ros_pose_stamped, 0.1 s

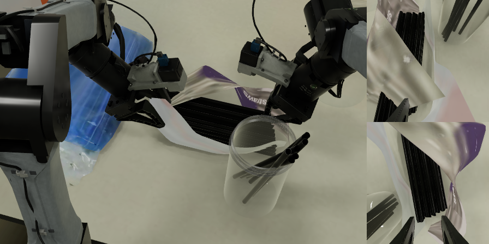R 374 12 103, -2 43 -90, 99 -13 -8, 37. L 313 198 98, 7 -68 -73, -99 -10 -1, 48. Camera -122 10 752, 54 18 -82, 31 -95 0
right_pose: {position: {x: 0.3737, y: 0.0118, z: 0.1033}, orientation: {x: -0.740, y: -0.637, z: -0.136, w: 0.171}}
right_gripper: {position: 0.0366}
left_pose: {position: {x: 0.3128, y: 0.1978, z: 0.0984}, orientation: {x: 0.689, y: -0.625, z: 0.273, w: 0.242}}
left_gripper: {position: 0.0479}

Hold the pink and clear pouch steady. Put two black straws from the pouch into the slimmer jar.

right_pose: {position: {x: 0.3782, y: 0.0289, z: 0.1013}, orientation: {x: -0.702, y: -0.672, z: -0.155, w: 0.179}}
right_gripper: {position: 0.0360}
left_pose: {position: {x: 0.3218, y: 0.1913, z: 0.1032}, orientation: {x: 0.660, y: -0.645, z: 0.297, w: 0.245}}
left_gripper: {position: 0.0477}
